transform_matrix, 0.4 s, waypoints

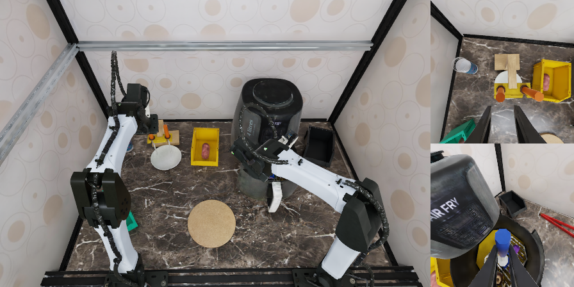R 355 -182 238, 64 -60 -47, -73 -67 -15, 17. L 482 296 232, 53 4 -85, 9 -100 0, 37. Camera -121 58 884, 63 -2 -78, -2 -100 1
right matrix: 0.228 -0.730 0.645 0.355 -0.441 -0.667 -0.600 -0.182 0.868 -0.147 -0.474 0.238; gripper: 0.017
left matrix: 0.843 0.085 0.532 0.482 0.073 -0.996 0.045 0.296 0.533 0.001 -0.846 0.232; gripper: 0.037

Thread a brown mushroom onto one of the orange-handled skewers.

right matrix: 0.230 -0.730 0.643 0.354 -0.440 -0.668 -0.600 -0.179 0.868 -0.145 -0.475 0.229; gripper: 0.000
left matrix: 0.840 0.104 0.532 0.500 0.089 -0.995 0.055 0.301 0.535 0.001 -0.845 0.206; gripper: 0.038
